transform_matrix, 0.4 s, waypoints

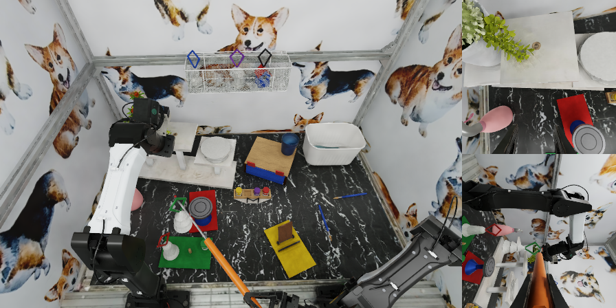R -38 32 304, 39 92 4, -3 -3 100, 16. L 399 282 315, 60 2 -80, -16 -98 -14, 36. Camera -129 67 884, 65 -1 -76, -3 -100 -1
right matrix: -0.919 -0.033 0.392 -0.038 0.393 -0.027 0.919 0.032 -0.020 0.999 0.038 0.304; gripper: 0.016
left matrix: 0.785 -0.162 0.598 0.399 -0.214 -0.977 0.016 0.282 0.582 -0.140 -0.801 0.315; gripper: 0.036

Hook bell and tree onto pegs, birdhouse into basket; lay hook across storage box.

right matrix: -0.928 0.051 0.369 -0.056 0.372 0.058 0.927 0.032 0.026 0.997 -0.073 0.261; gripper: 0.000
left matrix: 0.784 -0.163 0.599 0.399 -0.215 -0.977 0.016 0.282 0.583 -0.141 -0.801 0.315
